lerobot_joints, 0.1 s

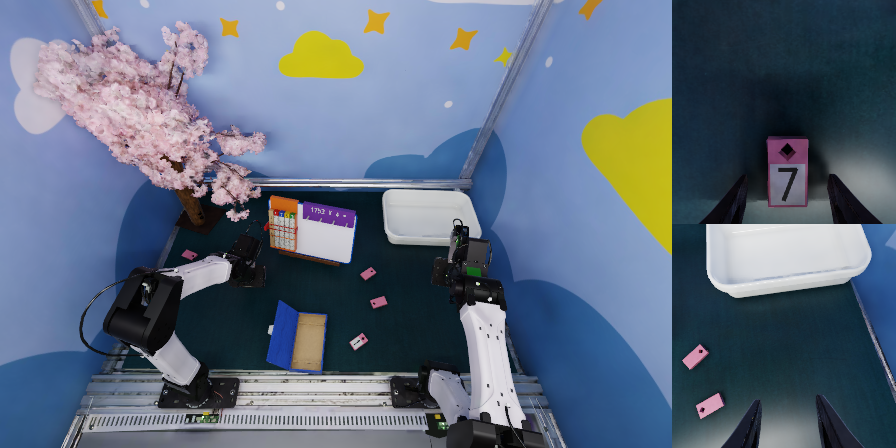R joints -10 55 55 -49 1 1, 266 -357 213, 65 -13 -75, -21 -98 -1, 38. L joints -18 97 51 -25 -6 -17, 333 219 17, 34 0 -94, 0 -100 0, 57. Camera -135 -51 894, 63 -1 -78, 0 -100 1
{"right_j1.pos": -10.0, "right_j2.pos": 54.5, "right_j3.pos": 54.8, "right_j4.pos": -49.2, "right_j5.pos": 1.0, "right_j6.pos": 0.8, "right_grip.pos": 39, "left_j1.pos": -17.7, "left_j2.pos": 97.2, "left_j3.pos": 51.0, "left_j4.pos": -25.0, "left_j5.pos": -5.5, "left_j6.pos": -17.0, "left_grip.pos": 60}

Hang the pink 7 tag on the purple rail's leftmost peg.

{"right_j1.pos": -10.0, "right_j2.pos": 54.5, "right_j3.pos": 54.8, "right_j4.pos": -49.2, "right_j5.pos": 1.0, "right_j6.pos": 0.8, "right_grip.pos": 40, "left_j1.pos": -17.7, "left_j2.pos": 97.2, "left_j3.pos": 51.0, "left_j4.pos": -25.0, "left_j5.pos": -5.5, "left_j6.pos": -17.0, "left_grip.pos": 16}
